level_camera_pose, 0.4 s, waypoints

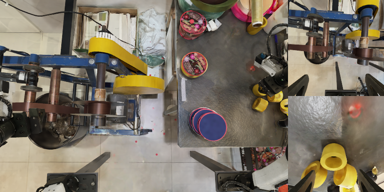R 487 776 155, 6 100 -7, 83 -1 55, 69. L -342 590 36, 1 90 43, 100 -3 4, 94. Camera 843, 0 99 14, 100 0 0
R622694289506600493583499555069 L414647259501590543600497504094

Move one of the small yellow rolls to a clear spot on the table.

R621693288505600492583500556068
